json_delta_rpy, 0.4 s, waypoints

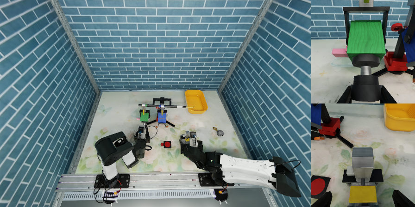R 198 -157 94, 84 11 -53, 13 -99 0, 87. L 295 127 91, 99 -9 -12, -9 -100 3, 40. Camera -127 61 877, 64 -2 -77, -2 -100 1

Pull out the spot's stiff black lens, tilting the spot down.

{"right": {"position": {"x": -0.1, "y": -0.1, "z": -0.2}, "rotation": {"roll": 0.0, "pitch": 0.0, "yaw": 0.1}, "grip": 0.96}, "left": {"position": {"x": -2.7, "y": -0.8, "z": -2.0}, "rotation": {"roll": -0.3, "pitch": 0.3, "yaw": 0.2}, "grip": 0.00}}
